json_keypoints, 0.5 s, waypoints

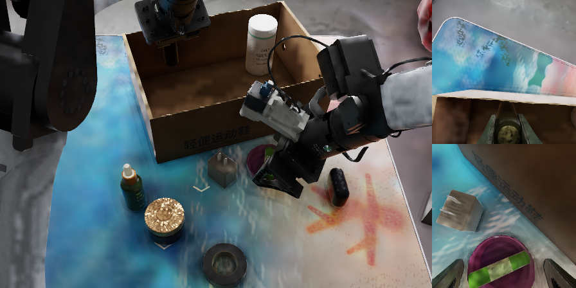R 317 -63 29, 26 56 -79, 91 -42 1, 90. L 518 105 106, 51 19 -84, 41 -91 4, 24. Camera -81 21 554, 63 0 -78, 1 -100 0
{"right": {"points": [285.8, -129.8, 123.6, 267.4, -40.0, 28.5, 367.5, -86.4, 29.4]}, "left": {"points": [456.4, 82.2, 206.8, 527.1, 85.0, 107.4, 509.2, 125.3, 105.6]}}

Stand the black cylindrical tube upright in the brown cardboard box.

{"right": {"points": [285.6, -129.2, 116.7, 264.7, -40.0, 21.3, 366.0, -86.4, 20.7]}, "left": {"points": [456.1, 81.1, 170.4, 516.3, 93.3, 66.2, 504.0, 120.9, 66.7]}}
